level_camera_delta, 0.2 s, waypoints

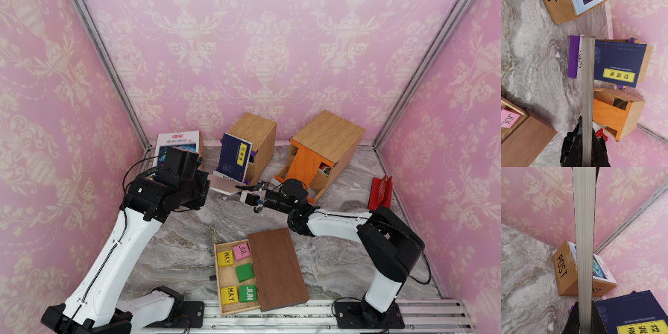R -38 655 445, -93 2 36, 26 -66 70, 7. L -130 576 405, 22 74 63, 25 -67 70, 11. Camera 885, 0 77 63, 100 0 0

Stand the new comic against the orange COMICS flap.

R499500500499500500493 L501501499499500500517
